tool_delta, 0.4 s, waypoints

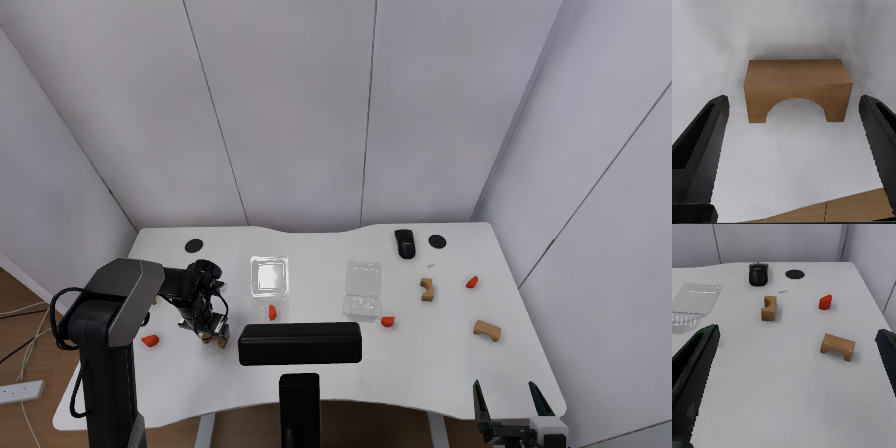R 298 649 177, 2 9 100, 100 2 -2, 92. L -322 848 365, 0 100 1, 97 0 -24, 75. Camera 891, 0 75 66, 100 0 0

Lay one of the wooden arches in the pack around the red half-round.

L500500511501499500501
